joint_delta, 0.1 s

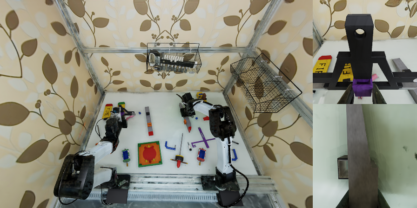R joints 17 127 91 -36 3 7, 468 -170 19, 31 5 -95, 17 -99 1, 28. L joints -3 70 20 33 -4 -1, 366 286 163, 96 -2 -29, -2 -100 0, 24. Camera -124 31 871, 64 3 -77, 2 -100 -2

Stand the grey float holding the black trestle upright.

R495481518463485501472 L398531520505375460476
